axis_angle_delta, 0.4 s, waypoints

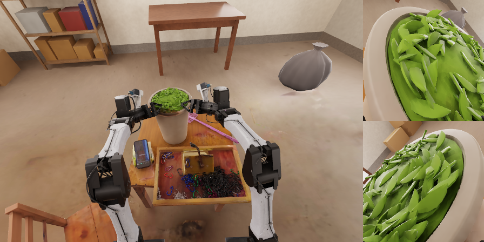R 566 4 283, 53 80 -28, 58 -58 -57, 92. L 558 179 272, 72 -62 -32, -37 -73 58, 95. Camera -48 47 827, 68 -1 -73, -2 -100 -1

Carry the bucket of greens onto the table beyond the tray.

right position: -1.6 1.9 1.6; rotation: 0.32 -0.60 0.73 5.3; gripper: 9.1
left position: -1.1 -2.6 1.0; rotation: -0.26 -0.46 -0.85 5.2
